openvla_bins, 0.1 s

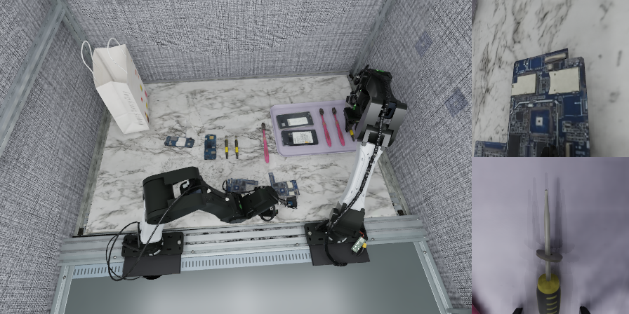R 483 -119 1062, 2 62 79, 100 -4 0, 35. L 149 139 920, 63 -12 76, 14 99 5, 0. Camera 902, -2 -48 -88

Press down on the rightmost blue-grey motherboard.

128 128 128 128 128 128 93 128 128 128 128 128 128 0
